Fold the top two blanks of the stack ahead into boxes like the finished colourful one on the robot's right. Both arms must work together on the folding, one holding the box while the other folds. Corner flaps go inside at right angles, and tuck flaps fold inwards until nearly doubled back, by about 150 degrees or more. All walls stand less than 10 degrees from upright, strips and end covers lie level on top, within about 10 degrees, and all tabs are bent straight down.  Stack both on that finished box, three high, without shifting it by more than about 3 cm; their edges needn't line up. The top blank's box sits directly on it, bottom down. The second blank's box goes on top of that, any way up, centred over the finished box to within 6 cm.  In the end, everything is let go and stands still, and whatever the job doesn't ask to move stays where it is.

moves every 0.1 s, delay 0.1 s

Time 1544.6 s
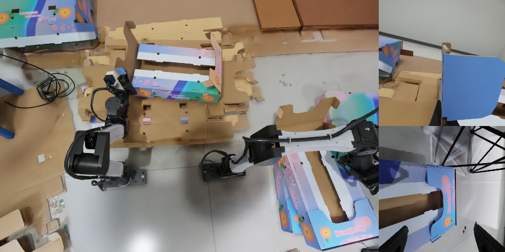C569 R647679265544570444510434426084 L438695385502484599597476494003

R507529460500500511500
R507527469500499510500
R506526470500498508500
R506526467500498507500
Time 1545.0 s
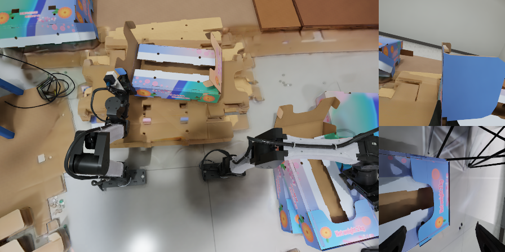C569 R648681253539571441511433427087 L438695385502484599597476494003

R504529459500499508500
R504527470501499508500
R508536476501497507505
R512542480502497505505
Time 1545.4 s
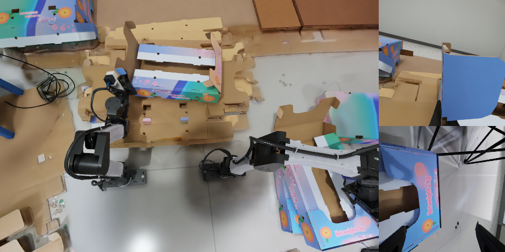C569 R648683242537569438509431428088 L438695385502484599597476494003

R510545480502497506500
R508540483502498506500
R507535488503497506500
R506535492503498506500
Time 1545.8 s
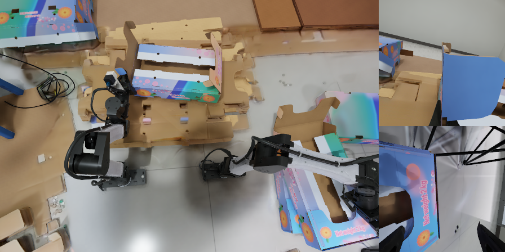C569 R650689236538568437509430429091 L438695385502484599597476494003

R505535495503498506500
R505535496503498506500
R504534496503498506500
R504533496503499505500
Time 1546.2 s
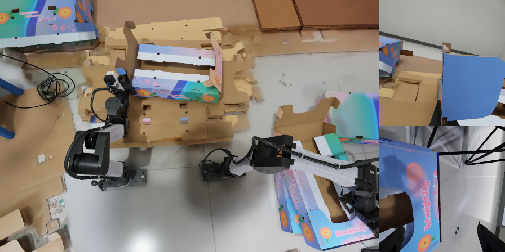C569 R650693235537569437510430429091 L438695385502484599597476494003

R504533497503499505500
R504533497503499505500
R503530497503499505500
R503527497503499505500
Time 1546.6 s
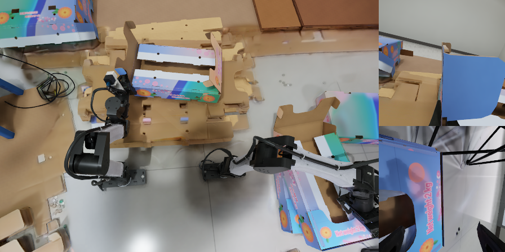C569 R651696235537569437511430429091 L438695385502484599597476494003

R503525497503499505500
R503524497503499505500
R503524497503499505500
R503523497503499505500
R502520498503499504500
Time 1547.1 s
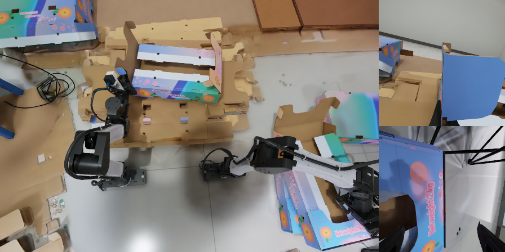C569 R651698234536570438512431429091 L438695385502484599597476494003

R501512499502499502500
R501504500
hold
hold
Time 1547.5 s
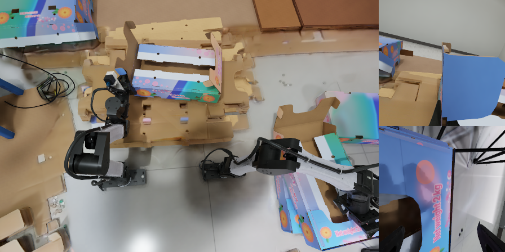C569 R651702234534572440514433428091 L438695385502484599597476494003

hold
R502503494
R505507489
R506511485
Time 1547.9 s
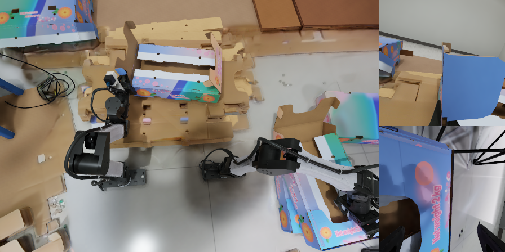C569 R652702233535572440514432428091 L438695385502484599597476494003

R507513485
R507512486500501502500
R508511487500501503500
R509509486499502502500
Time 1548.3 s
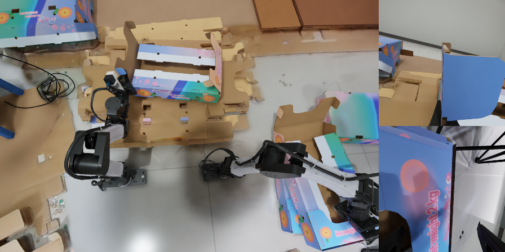C569 R653708228532573440515433427091 L438695385502484599597476494003

R510504484498503501500
R508492487498502499500
R507482489497501497500
R504476492497500497500
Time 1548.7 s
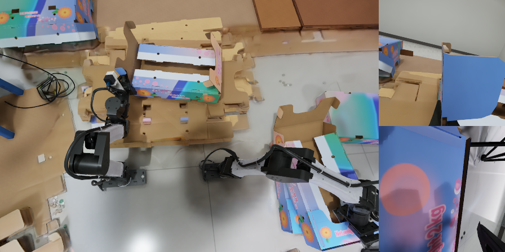C569 R656713224529575440516435426091 L438695385502484599597476494003

R503475493498500497500
R502477494
R503479494500499497500
R503481495
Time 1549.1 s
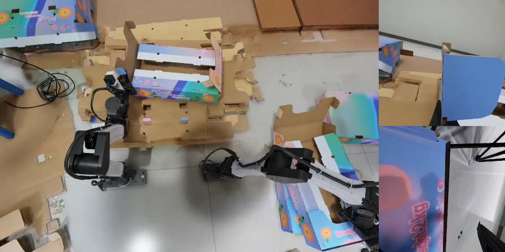C569 R656709223530574439515434427091 L438695385502484599597476494003

R504482495501499497500
R504482495
R504483494501499498500
R504483493501498497500
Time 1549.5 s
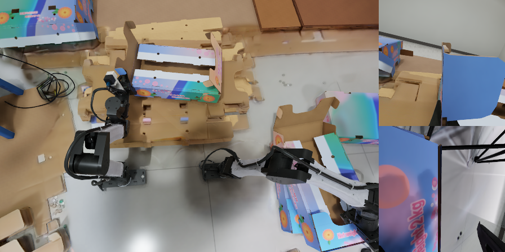C569 R656706221531574441515435426091 L438695385502485599597476494003

R504483492501498497500
R504484492503498497500
R505486491505497497500
R506487491507497496500
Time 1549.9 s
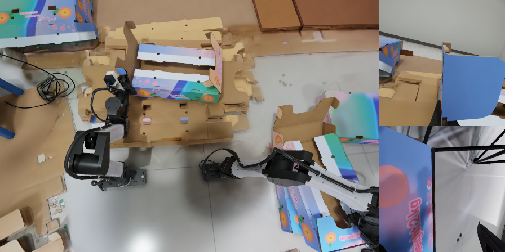C569 R656703219533576444515437424091 L438695385502485599597476494003

R506488491507496496500
R506489492508496495500
R507490494508495494500
R507491495509495493500
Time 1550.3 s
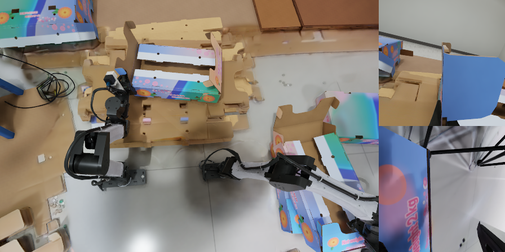C569 R657702215536579451515443419091 L438695385502485599597476494003

R507491496509495493500
R507491496509494493500
R507491496509494493500
R504490503507495494500
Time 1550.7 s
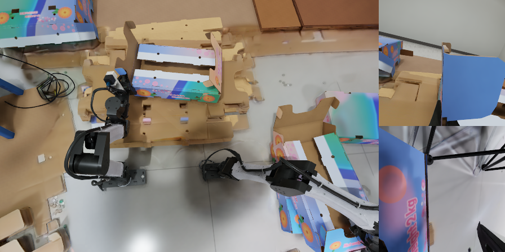C569 R658701213541582460515451414091 L438695385502485599597476494003

R501490511504497496500
R495484516501498497500
R488477518
R484466519499499497500
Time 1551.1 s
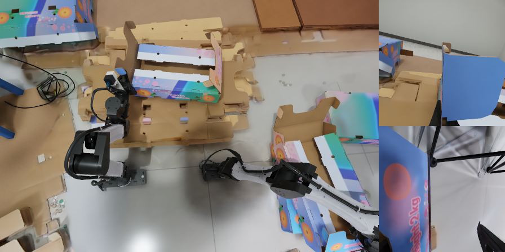C569 R657703213543583465517455412091 L438695385502485599597476494003

R482457521498499496500
R482456522497499495500
R482459522497499495500
R487470518498499497500
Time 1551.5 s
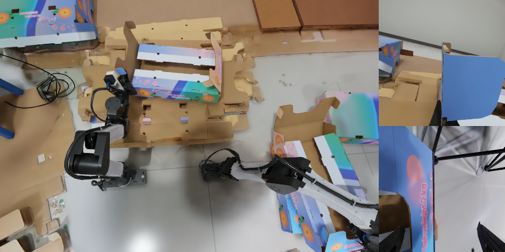C569 R652695217544583465516454413091 L438695385502485599597476494003

R492479513
R496486510
R497487509
R497487509
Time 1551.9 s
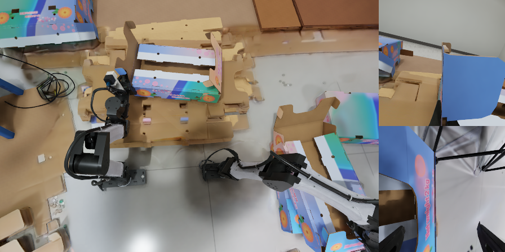C569 R651692218545582464516453413091 L438695385502485599597476494003

R497487509
R498486507
R498488504
R498492501
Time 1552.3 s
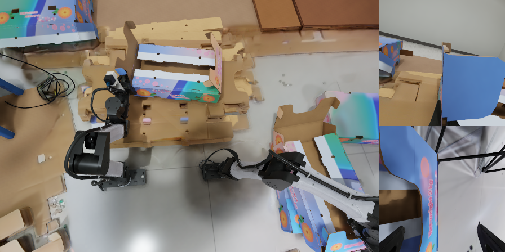C569 R650690220546582465517453413091 L438695385502485599597476494003

R500497500
hold
hold
hold
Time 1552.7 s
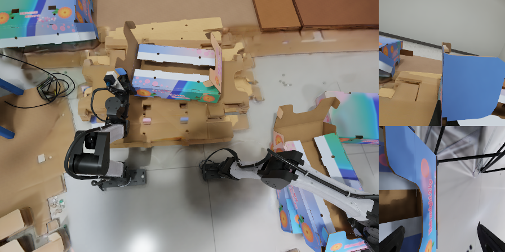C569 R650689221546581464516453413091 L438695385502485599597476494003

R497494508500500499500
R494488516499500498500
R491486529500502499500
R490488538501503500500
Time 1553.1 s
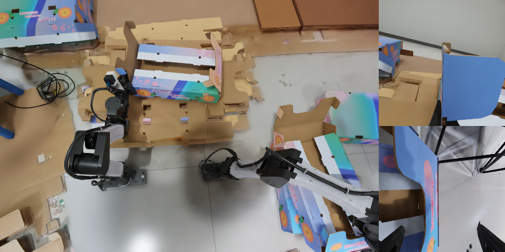C569 R649687224547580464516452414091 L438695385502485599597475494003

R492495535501504501500
R497506533502506503500
R501515533503507505500
R504519533504507506500
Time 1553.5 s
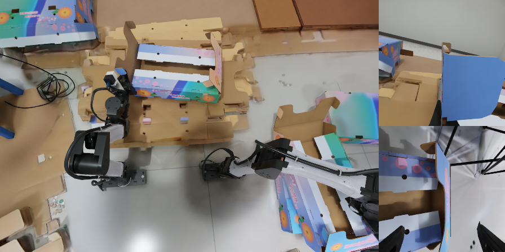C569 R648683238547581464515452413091 L438695385502485599597475494003

R504518534503508505500
R504517534502509504500
R504518534502509504500
R502517534502509504500
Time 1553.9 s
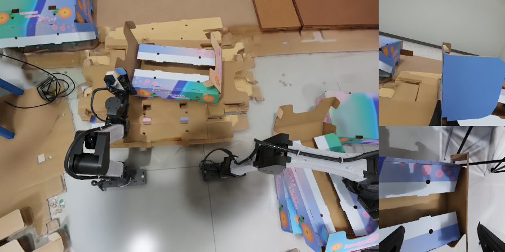C569 R650685252542583465514456412091 L438695385502485599597475494003

R502517534501509503500
R503517533500509503500
R501517534500508503500
R500517534499509503500
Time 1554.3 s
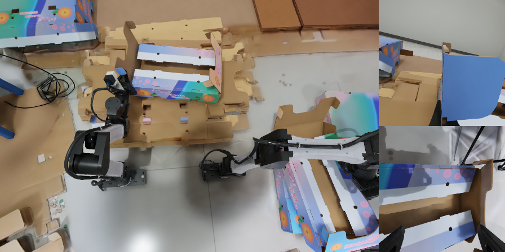C569 R650687266540584464510457410091 L438695385502485599597475494003

R501518533499508502500
R501519534498508502500
R499520534497508502500
R499520534497508502500
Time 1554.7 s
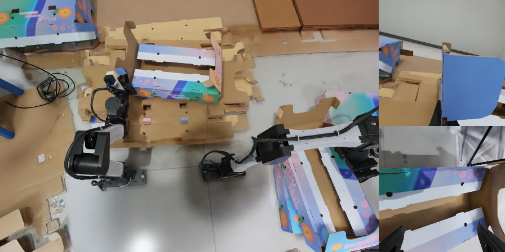C569 R649687280540584463507457410091 L438695385503485599597475494003

R498521533496508501500
R498521533496508500500
R497520533495508500500
R496521533495507500500
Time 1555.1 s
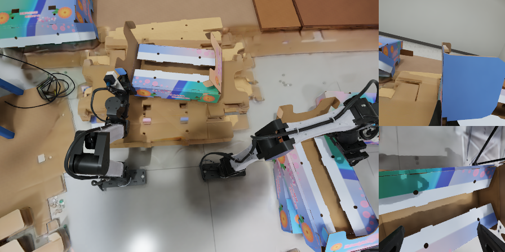C569 R646689294540582460503455411091 L438695385503485599597475494003

R496522534494507499500
R495521532494506498500
R498529525494506500500
R502535517494506502500
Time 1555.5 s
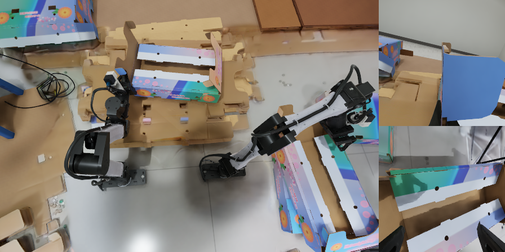C569 R643691308542580457499453412091 L438695385503485599597475494003

R505537511494505503500
R505534509495504503500
R505528507495502502500
R506525504495502502500
